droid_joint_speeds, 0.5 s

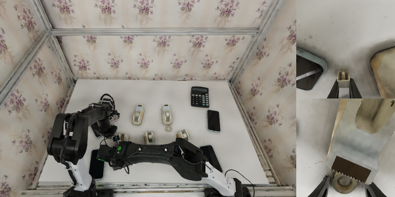R joints 75 138 110 -52 15 54, 166 173 14, 29 10 -95, 34 -94 0, 56. L joints -9 103 61 -48 1 18, 297 259 23, -1 0 -100, -44 -90 1, 17. Camera -135 59 870, 64 -2 -77, -1 -100 1

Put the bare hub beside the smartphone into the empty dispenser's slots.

[0.02, -0.27, 0.20, -0.48, 0.01, 0.02, 0.38, -0.02, -0.17, 0.22, -0.37, -0.02, 0.38, 0.88]
